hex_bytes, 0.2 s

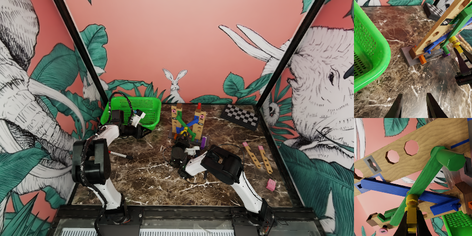R 48 747 505, 28 -1 96, -39 91 13, 10. L -159 737 521, 76 53 37, 63 -45 -64, 32. Camera 879, 1 77 64, 100 -1 0

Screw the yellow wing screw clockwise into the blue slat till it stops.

8057FC7F1800800800F83800800800800800800A81
